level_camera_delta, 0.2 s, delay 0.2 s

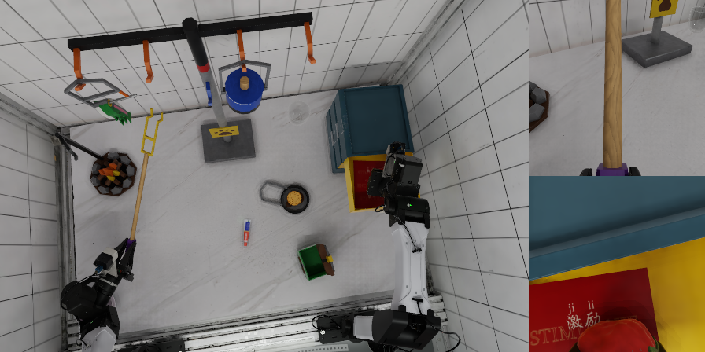R 334 981 190, 7 88 47, 99 1 -16, 41. L -382 1029 -1, 37 27 89, 93 -2 -38, 20. Camera 1164, 0 98 19, 100 0 0

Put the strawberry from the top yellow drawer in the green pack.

R500468499500500500498 L500500500500500500489
